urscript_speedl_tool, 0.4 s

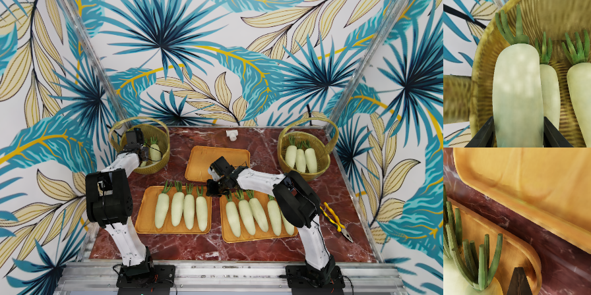R -56 870 416, -57 82 4, 81 55 22, 0. L -407 795 590, -43 69 58, 90 37 23, 48. Camera 889, 0 79 62, 100 -1 0

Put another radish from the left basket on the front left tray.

speedl(in_tool([0.000, -0.001, 0.001, 0.00, 0.00, 0.00]), a=5) # right
rq_move(255) # right
speedl(in_tool([-0.008, 0.058, -0.117, -0.31, 0.31, 0.02]), a=5) # left
rq_move(178) # left
